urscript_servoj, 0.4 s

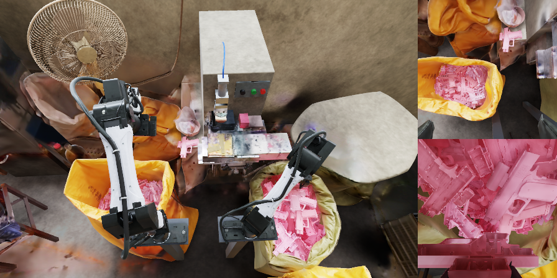R joints -46 134 78 -47 13 -30, 206 -436 -131, -31 1 -95, -24 -97 7, 45. L joints 12 77 99 -83 6 12, 279 212 275, 49 1 -87, -2 -100 -3, 92. Camera -176 1 888, 55 -3 -84, -5 -100 1
servoj([-0.7989, 2.3440, 1.3589, -0.8249, 0.2300, -0.5238]) # right
rq_move(131) # right
servoj([0.2052, 1.3489, 1.7307, -1.4573, 0.0965, 0.2122]) # left
rq_move(0) # left

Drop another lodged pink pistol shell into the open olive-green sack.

servoj([-0.7986, 2.3438, 1.3582, -0.8060, 0.2218, -0.5213]) # right
rq_move(244) # right
